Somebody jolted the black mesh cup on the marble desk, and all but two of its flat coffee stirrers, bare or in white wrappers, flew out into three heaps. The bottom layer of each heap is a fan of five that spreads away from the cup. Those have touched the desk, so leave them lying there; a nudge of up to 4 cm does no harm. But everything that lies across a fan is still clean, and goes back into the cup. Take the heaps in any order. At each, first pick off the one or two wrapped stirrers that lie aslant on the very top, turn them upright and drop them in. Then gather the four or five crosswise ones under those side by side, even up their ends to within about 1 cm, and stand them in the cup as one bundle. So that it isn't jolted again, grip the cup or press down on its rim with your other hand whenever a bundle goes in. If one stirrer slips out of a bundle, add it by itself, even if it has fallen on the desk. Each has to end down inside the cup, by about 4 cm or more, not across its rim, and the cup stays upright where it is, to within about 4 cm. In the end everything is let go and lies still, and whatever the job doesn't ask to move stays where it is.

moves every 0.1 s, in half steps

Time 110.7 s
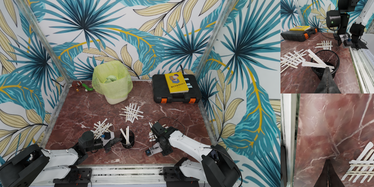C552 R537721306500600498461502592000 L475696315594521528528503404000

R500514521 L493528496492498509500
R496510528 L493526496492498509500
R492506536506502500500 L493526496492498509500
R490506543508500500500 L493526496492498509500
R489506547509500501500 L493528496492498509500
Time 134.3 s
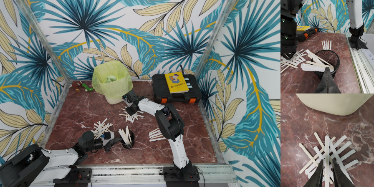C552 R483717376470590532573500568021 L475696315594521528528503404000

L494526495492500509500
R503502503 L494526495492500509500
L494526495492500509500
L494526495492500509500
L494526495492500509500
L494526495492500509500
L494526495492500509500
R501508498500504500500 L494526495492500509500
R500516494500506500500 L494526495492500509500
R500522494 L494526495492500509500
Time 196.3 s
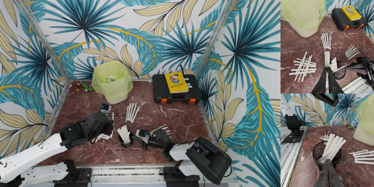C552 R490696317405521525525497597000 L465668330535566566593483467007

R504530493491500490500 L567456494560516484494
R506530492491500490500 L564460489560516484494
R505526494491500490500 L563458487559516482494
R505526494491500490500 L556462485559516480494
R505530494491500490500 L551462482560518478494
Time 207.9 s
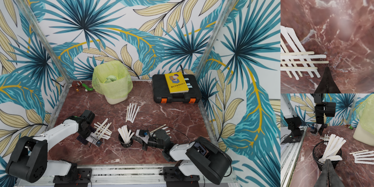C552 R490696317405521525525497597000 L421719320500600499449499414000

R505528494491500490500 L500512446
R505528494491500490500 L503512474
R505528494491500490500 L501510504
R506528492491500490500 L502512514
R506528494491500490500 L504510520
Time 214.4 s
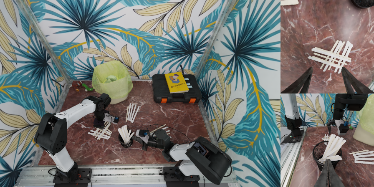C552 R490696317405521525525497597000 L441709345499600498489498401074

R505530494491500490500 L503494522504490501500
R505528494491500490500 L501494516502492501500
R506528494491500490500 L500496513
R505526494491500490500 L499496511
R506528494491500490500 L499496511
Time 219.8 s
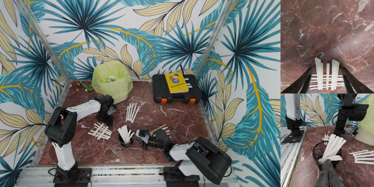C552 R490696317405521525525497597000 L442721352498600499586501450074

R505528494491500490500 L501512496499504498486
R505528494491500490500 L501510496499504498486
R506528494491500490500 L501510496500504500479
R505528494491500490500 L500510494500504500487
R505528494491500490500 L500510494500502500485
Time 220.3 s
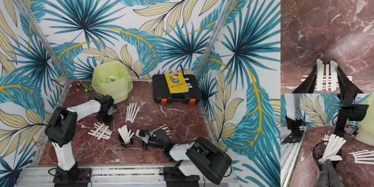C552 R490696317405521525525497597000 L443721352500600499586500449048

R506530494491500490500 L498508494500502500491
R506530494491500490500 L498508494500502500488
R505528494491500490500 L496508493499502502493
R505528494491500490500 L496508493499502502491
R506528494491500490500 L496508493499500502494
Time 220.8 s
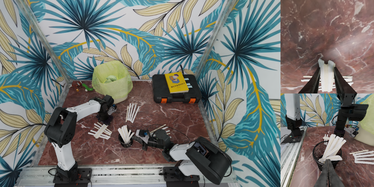C552 R490696317405521525525497597000 L443721352500600501586500448034

R506528494491500490500 L498506492496500501490
R505530494491500490500 L498506492496500501491
R506530494491500490500 L498506492496500501491
R506530494491500490500 L496506493
R506526494491500490500 L496488493
R505528494491500490500 L496470493
R505530494491500490500 L496444493
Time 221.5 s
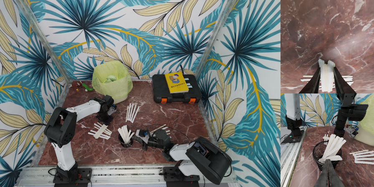C552 R490696317405521525525497597000 L443721351500600499586500448033

R506530494491500490500 L497420497
R505528494491500490500 L501422504
R505526494491500490500 L502436506
R505528494491500490500 L501452502
R506528494491500490500 L501462502
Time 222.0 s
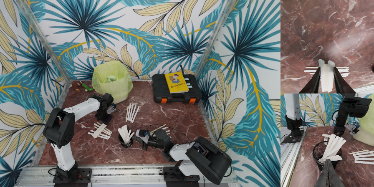C552 R490696317405521525525497597000 L442716350498600496586499448033

R506530494491500490500 L502462508506500498490
R506530494491500490500 L503466510508500498490
R506530494491500490500 L502476508506500498490
R505528494491500490500 L501490504
R506528494491500490500
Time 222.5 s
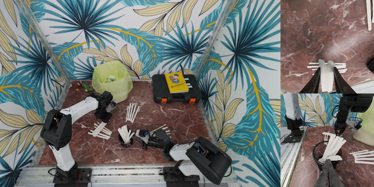C552 R490696317405521525525497597000 L443711351500600499586500448033

R505528494491500490500
R505530494491500490500 L501504502
R506530494491500490500 L501504502
R506528494491500490500 L501504502
R505526494491500490500 L501504502
R506528494491500490500 L501504502
R506530494491500490500
R506530494491500490500
R506530494491500490500
R506530494491500490500 L506458500514500492490
R506528492491500490500 L510410499528500481490
R505528494491500490500 L521372494540502473490
R505528494491500490500 L529354487546502467490
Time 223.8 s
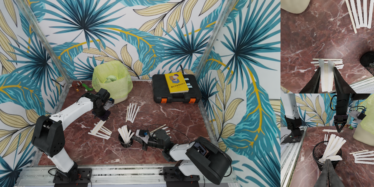C552 R490696317405521525525497597000 L444697351507599513585501448033

R506530494491500490500 L544370478546502465490
R506528494491500490500 L550394472540502467490
R506528494491500490500 L558412472538500466490
R505530494491500490500 L563414474540498465490
R506530494491500490500 L568418475543496462490
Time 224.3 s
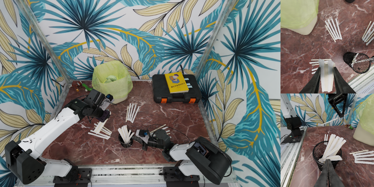C552 R490696317405521525525497597000 L454676344527589538583499444033

R505530494491500490500 L570418477545496461490
R505526494491500490500 L569424479547492461490
R506528494491500490500 L568428483549490460490
R506526494491500490500 L566436484550490460490
R505530494491500490500 L562438485552488459490
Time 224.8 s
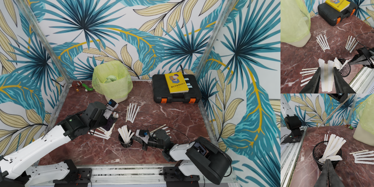C552 R490696317405521525525497597000 L468666334544570556579498439033

R506530494491500490500 L558442484554486457490
R506530494491500490500 L554442484555486454490
R505528494491500490500 L543446483556486450490
R505528494491500490500 L537446483555486448490
R506528494491500490500 L535466485550484451490
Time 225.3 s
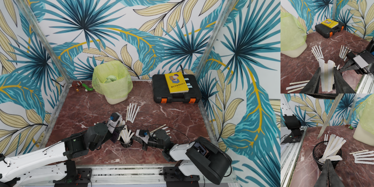C552 R490696317405521525525497597000 L478666325556543571578501437033

R506528494491500490500 L538482486544486453490
R505530494491500490500 L523506493533486463490
R506530494491500490500 L506524498522486470490
R506530494491500490500 L495504506515488474490
R505526494491500490500 L493506504511490476490
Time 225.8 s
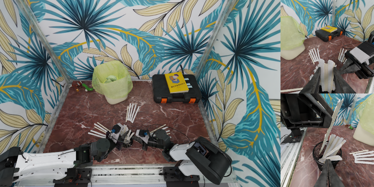C552 R490696317405521525525497597000 L482676322557528577580502440033

R505528494491500490500 L494510502510492478490
R506528494491500490500 L493526496507494483490
R506530494491500490500 L493516498506496486490
R506530494491500490500 L494504500505496484490
R506530494491500490500 L496498499505496484490
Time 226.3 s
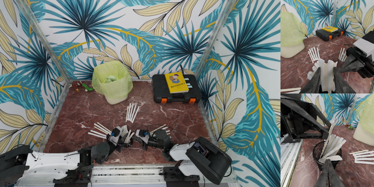C552 R490696317405521525525497597000 L481682321557525578581500441033

R505528494491500490500 L495508497504496486490
R505528494491500490500 L495510497503496489490
R506528494491500490500 L493506498503496489490
R506528494491500490500 L494502500504496486490
R505528494491500490500 L491504499503496489490
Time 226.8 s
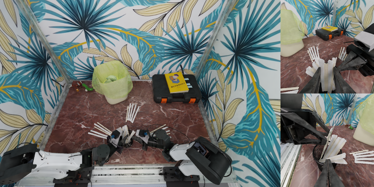C552 R490696317405521525525497597000 L481686320557524578581500441033

R506530494491500490500 L491508499503496489490
R506530494491500490500 L491502499503498489490
R506530494491500490500 L494496500503498489516
R505528494491500490500 L494490502503498489516
R505528494491500490500 L494488502503498489512
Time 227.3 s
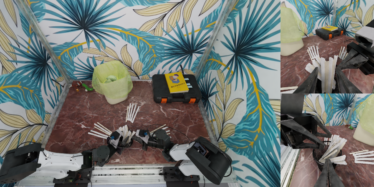C552 R490696317405521525525497597000 L481688320558523579581500441047

R506528494491500490500 L494492502501498491500
R505528494491500490500 L494494502501498491500
R506530494491500490500 L494494502500498494500
R506530494491500490500 L496494501
R506530494491500490500 L496496501
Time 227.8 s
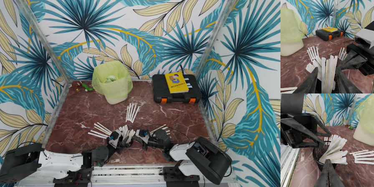C552 R490696317405521525525497597000 L481687320558521579581498441047

R505528494491500490500 L496496501
R505528494491500490500
R505528494491500490500
R506528494491500490500
R506528494491500490500
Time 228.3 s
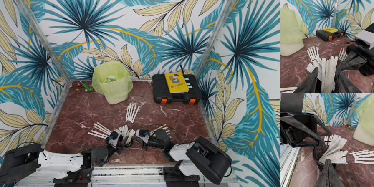C552 R490696317405521525525497597000 L481686320558520579581497441047

R505528494491500490500
R506530494491500490500
R506530494491500490500
R506530494491500490500
R506528494491500490500
R505528494491500490500
R503508497491500490500 L485490477
R500490500491500490500 L470474457
R500488500491500490500 L468474457
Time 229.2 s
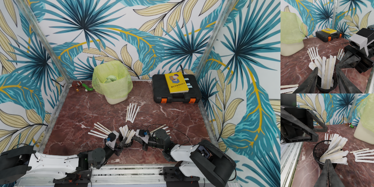C552 R490696317406525524525500597000 L479682316560517578580494440047

R497470503494500494500 L459486454499496504500
R494450506 L451506450498494513500
R494446508 L459514454498496515500
R493448511506500506500 L449510457500492513540
R487444519514502510500 L444516454500490515540
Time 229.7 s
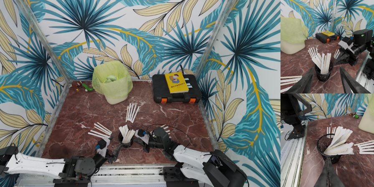C552 R492700313410538519524509597000 L472677305561516577579492439076

R481428527520502519500 L452518460500492515526
R503402524526502523500 L464514484502490514506
R527384521528502525500 L475512508503488511500
R549380510527500525500 L488506508503492510500
R543406504522498518500 L495500504501496504500
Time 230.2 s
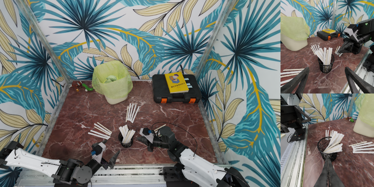C552 R499691314408532524527507596000 L467679301559518579580496441091

R540436494516494510540
R535448491515492508540 L501494502
R536450495517494507540 L501494502
R528446496519492509540 L502494499
R520442496522492510540 L502496499
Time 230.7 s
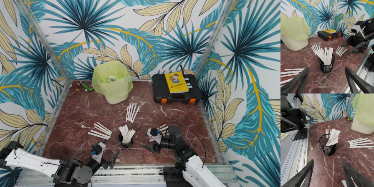C552 R507689312408533523527510596074 L467678301558519579581496441091

R515440500524492511527
R513444502524492509510
R512442505526494511500
R511440507528494510500
R510440505530494510500
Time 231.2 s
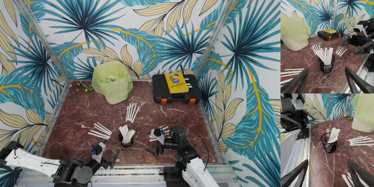C552 R511689310408533521526513596092 L467678301558519579581496442091

R507442508530494510500
R501444510530494510500
R497446511530496508500
R496446514531496507500
R496444516531498507500
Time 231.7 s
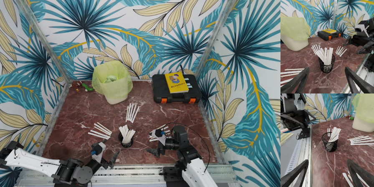C552 R512688309408533520525513596092 L467678301558519579581496442091

R495444518532498509500
R496450516528498508500
R498466513523500506500
R499478511516500504500
R498486507511500503500
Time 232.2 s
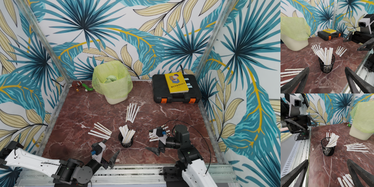C552 R512682311406527522524502597092 L467678301558519579581496442091

R499494504
R499498504
hold
hold
R500506500
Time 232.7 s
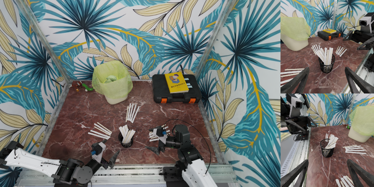C552 R511681311406525523524499597092 L467678301558519579581496442091

R502506499
R502506499
R500504500
R499504498
R499504498
hold
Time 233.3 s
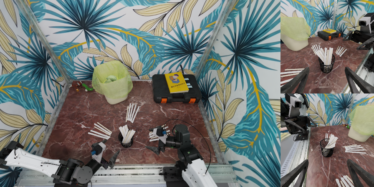C552 R512681312406526523524500597092 L467678301558519579581496442091

hold
R499504498
hold
hold
hold
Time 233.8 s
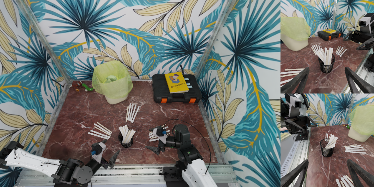C552 R512681312406526523524500597092 L467678301558519579581496442091

hold
hold
hold
hold
hold
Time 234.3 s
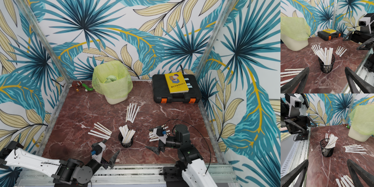C552 R512681312406526523524500597092 L467678301558519579581496442091

done
